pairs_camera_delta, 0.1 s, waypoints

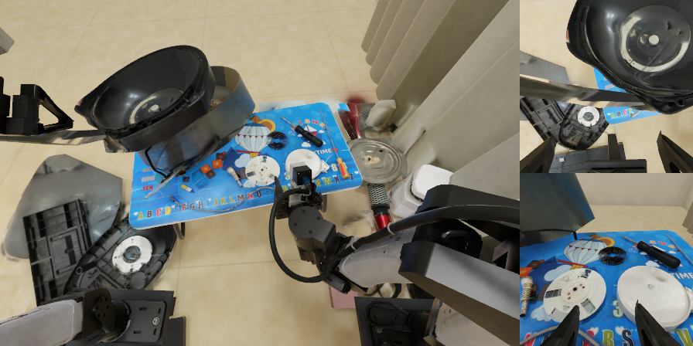R 69 15 538, -18 -73 66, 98 -16 10, 50. L -338 -76 324, 5 3 100, 100 2 -5, 92. Camera 542, -2 -47 -88

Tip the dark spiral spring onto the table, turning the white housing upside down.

R: position x=+6 y=-20 z=-50 rotation rx=+0.9 ry=-0.5 rz=+4.2 grip=+19 | L: position x=+0 y=+0 z=+0
